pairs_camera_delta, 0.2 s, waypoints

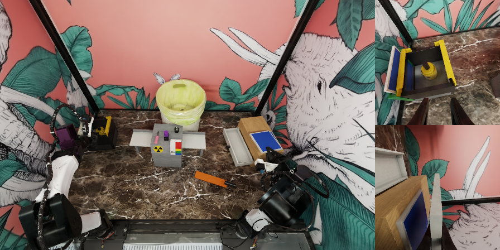R 396 122 836, -28 -73 62, 13 -67 -73, 9. L -462 45 841, -6 -29 95, 98 15 11, 29. Camera 904, 3 -63 -77

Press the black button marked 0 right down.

R: position x=-24 y=-27 z=-2 rotation rx=+1.5 ry=+5.3 rz=+1.5 grip=-9 | L: position x=+31 y=-31 z=-36 rotation rx=+6.4 ry=-4.7 rz=+6.8 grip=-4
